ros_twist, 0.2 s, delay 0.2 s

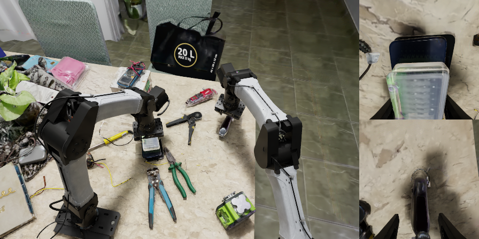R 481 -94 69, 21 -6 -98, -29 -96 0, 55. L 320 195 41, 6 2 -100, 38 -92 0, 63. Camera -104 -17 778, 59 13 -80, 21 -98 0

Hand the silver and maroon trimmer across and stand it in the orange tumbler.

right_twist: {linear: {x: 0.000, y: -0.006, z: -0.058}, angular: {x: -0.01, y: -0.04, z: 0.01}}
right_gripper: {position: 0.055}
left_twist: {linear: {x: -0.001, y: 0.006, z: 0.000}, angular: {x: 0.00, y: 0.00, z: 0.00}}
left_gripper: {position: 0.080}
